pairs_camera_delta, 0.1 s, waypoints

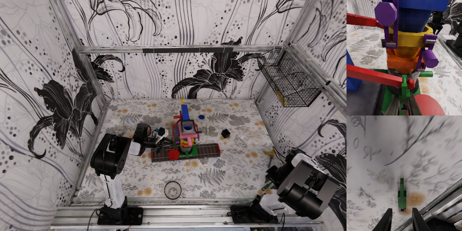R 484 344 823, -11 69 71, 51 66 -56, 29. L -4 154 893, 98 9 18, 7 71 -70, 12. Camera 897, -1 -64 -77

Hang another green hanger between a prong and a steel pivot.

R: position x=+0 y=+6 z=+8 rotation rx=+0.6 ry=-0.2 rz=-0.5 grip=+1 | L: position x=+0 y=+0 z=+0 rotation rx=+0.5 ry=+0.1 rz=+0.0 grip=-12
